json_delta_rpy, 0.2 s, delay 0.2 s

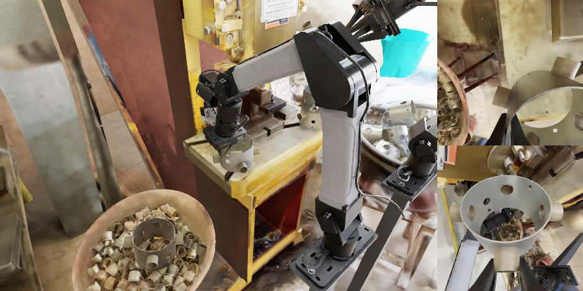R 214 -54 380, 60 48 -64, -35 -56 -75, 25. L 374 213 84, 27 -2 -96, -10 -100 -1, 6. Camera -134 585 568, 66 -47 -59, -61 -79 -5

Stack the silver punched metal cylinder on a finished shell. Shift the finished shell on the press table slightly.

{"right": {"position": {"x": 5.3, "y": 9.7, "z": 5.7}, "rotation": {"roll": 2.8, "pitch": 0.6, "yaw": 1.7}, "grip": 0.00}, "left": {"position": {"x": 1.5, "y": -0.2, "z": 0.5}, "rotation": {"roll": -0.1, "pitch": -0.4, "yaw": -0.1}, "grip": 0.00}}
